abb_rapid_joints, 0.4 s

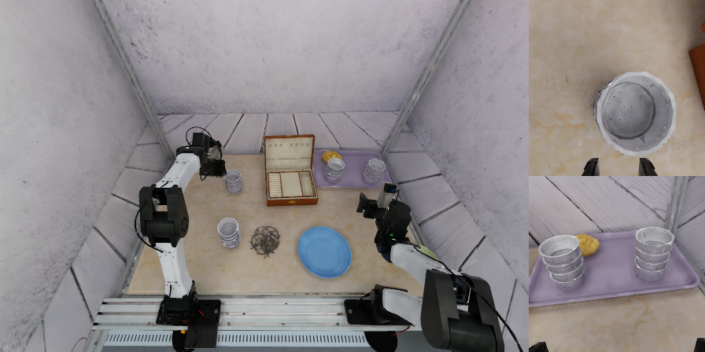R joints -8 67 19 32 -1 1, 354 -359 166, 95 -15 -28, -15 -99 0, 92. L joints -2 116 99 -45 16 4, 496 243 151, 45 -29 -85, -22 -95 21, 26. Camera -121 50 851, 65 1 -76, 0 -100 -1
T_ROB_R: MoveAbsJ [-8.5,66.7,18.6,32.4,-0.7,0.7], vmax, fine, tool0;
T_ROB_R: g_MoveTo 91.8;
T_ROB_L: MoveAbsJ [-1.7,115.6,99.0,-45.0,16.4,3.7], vmax, fine, tool0;
T_ROB_L: g_MoveTo 25.9;

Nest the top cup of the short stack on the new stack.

T_ROB_R: g_MoveTo 92.2;
T_ROB_L: MoveAbsJ [-1.3,116.6,100.8,-46.6,15.0,3.0], vmax, fine, tool0;
T_ROB_L: g_MoveTo 26.1;
